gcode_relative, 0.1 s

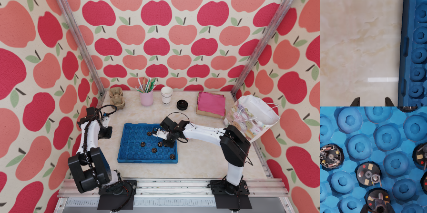R 245 41 51, 12 30 -95, 94 -34 0, 17. L 258 395 113, 24 0 -97, -2 -100 0, 26. Camera -128 80 875, 63 0 -78, 0 -100 0

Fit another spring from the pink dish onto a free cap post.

T1 G91 G1 X0.3 Y0.2 Z-0.7 A0.0 B0.0 C0.0 S0.8
T2 G91 G1 X0.0 Y0.0 Z0.0 A0.0 B0.0 C0.0 S26.2
